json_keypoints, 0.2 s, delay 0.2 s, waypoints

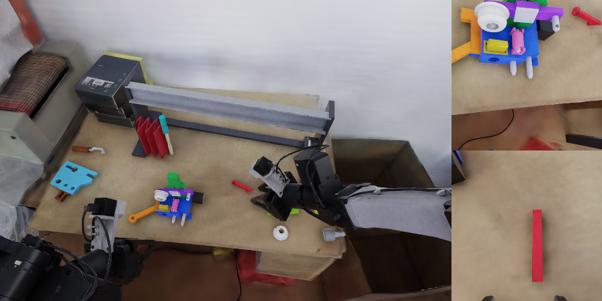R 282 -69 30, 24 72 -65, 94 -35 -4, 39. L 93 159 103, 65 -35 -67, -4 -91 42, 40. Camera -49 -39 673, 57 10 -81, 17 -99 0
{"right": {"points": [253.4, -155.0, 108.7, 254.1, -58.4, 31.6, 309.4, -78.9, 29.1]}, "left": {"points": [14.7, 200.3, 183.9, 91.8, 131.6, 115.9, 94.5, 186.1, 90.5]}}

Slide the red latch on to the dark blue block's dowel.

{"right": {"points": [251.8, -159.8, 113.5, 260.1, -60.0, 40.9, 315.4, -82.7, 40.7]}, "left": {"points": [12.6, 202.8, 191.9, 88.3, 131.8, 124.7, 91.2, 185.2, 98.1]}}
